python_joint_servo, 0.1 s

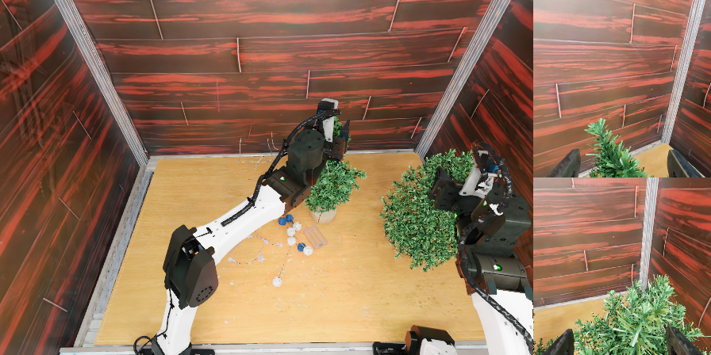R joints -6 45 54 -13 3 0, 303 -370 381, 97 -24 -8, -24 -97 0, 71. L joints -46 116 111 11 -19 -2, 456 -116 417, 88 -47 11, -48 -88 6, 60. Camera -122 47 879, 65 1 -76, -1 -100 -3
right.servo_j([-0.102, 0.790, 0.942, -0.227, 0.058, 0.006])
right.gripper.move(0.071)
left.servo_j([-0.811, 2.017, 1.945, 0.200, -0.337, -0.033])
left.gripper.move(0.060)

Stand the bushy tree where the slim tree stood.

right.gripper.move(0.032)
left.servo_j([-0.811, 2.001, 1.894, 0.209, -0.334, -0.029])
left.gripper.move(0.021)
